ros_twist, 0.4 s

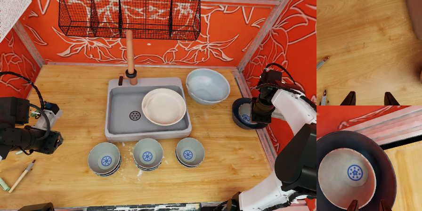R 349 -472 114, 14 -36 -92, -94 23 -24, 26. L 239 306 145, 37 -10 -92, -25 -97 0, 34. Camera 0 0 717, 56 -7 -83, -3 -100 7

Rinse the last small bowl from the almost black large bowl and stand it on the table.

right_twist: {linear: {x: -0.002, y: 0.000, z: 0.000}, angular: {x: 0.00, y: -0.01, z: 0.01}}
right_gripper: {position: 0.026}
left_twist: {linear: {x: 0.000, y: 0.000, z: 0.000}, angular: {x: 0.00, y: 0.00, z: 0.00}}
left_gripper: {position: 0.034}
